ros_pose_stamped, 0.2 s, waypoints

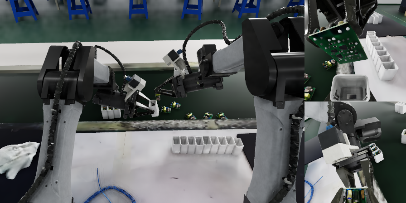R 420 -20 172, 12 94 -32, 88 -25 -39, 30. L 412 7 99, -13 -97 -21, -99 13 1, 35. Camera -109 11 573, 76 -1 -65, -2 -100 -1
right_pose: {position: {x: 0.4198, y: -0.0200, z: 0.1724}, orientation: {x: -0.712, y: -0.395, z: -0.344, w: 0.468}}
right_gripper: {position: 0.0297}
left_pose: {position: {x: 0.4118, y: 0.0068, z: 0.0987}, orientation: {x: 0.517, y: -0.582, z: 0.411, w: 0.475}}
left_gripper: {position: 0.0351}

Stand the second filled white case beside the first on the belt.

right_pose: {position: {x: 0.4188, y: -0.0081, z: 0.1793}, orientation: {x: -0.691, y: -0.402, z: -0.356, w: 0.484}}
right_gripper: {position: 0.0236}
left_pose: {position: {x: 0.4116, y: 0.0068, z: 0.0986}, orientation: {x: 0.517, y: -0.582, z: 0.411, w: 0.475}}
left_gripper: {position: 0.0294}
